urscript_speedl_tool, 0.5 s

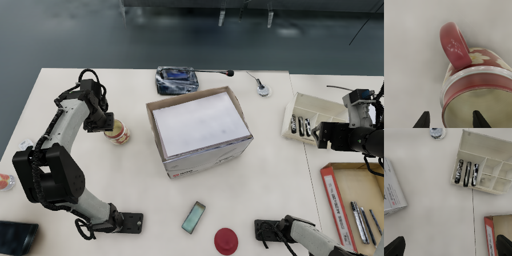R 390 507 196, 3 87 49, 100 -1 -5, 94. L -355 738 302, -14 99 3, 98 14 11, 43. Camera 835, 0 92 38, 100 0 0

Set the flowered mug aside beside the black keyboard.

speedl(in_tool([0.000, 0.000, 0.000, 0.00, 0.00, 0.00]), a=5) # right
rq_move(0) # right
speedl(in_tool([0.000, 0.000, -0.002, 0.00, 0.01, 0.00]), a=5) # left
rq_move(202) # left
